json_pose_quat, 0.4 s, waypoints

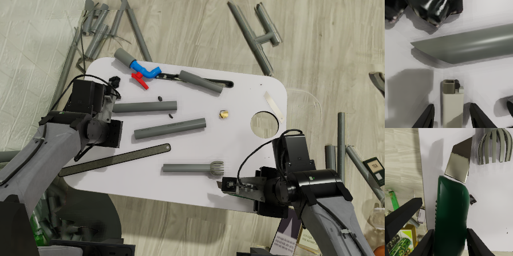R 183 -164 57, -2 19 -98, 100 -6 -4, 41. L 316 224 16, 19 -1 -98, -5 -100 0, 47. Camera 153 -6 759, 25 1 -97, 7 -100 0
{"right": {"position": [0.183, -0.164, 0.057], "rotation": [0.078, -0.727, -0.680, -0.056], "gripper": 0.041}, "left": {"position": [0.316, 0.224, 0.016], "rotation": [0.004, 0.995, -0.025, 0.096], "gripper": 0.047}}

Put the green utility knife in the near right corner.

{"right": {"position": [0.177, -0.166, 0.022], "rotation": [0.076, -0.691, -0.716, -0.064], "gripper": 0.000}, "left": {"position": [0.315, 0.224, 0.014], "rotation": [0.004, 0.995, -0.024, 0.097], "gripper": 0.046}}
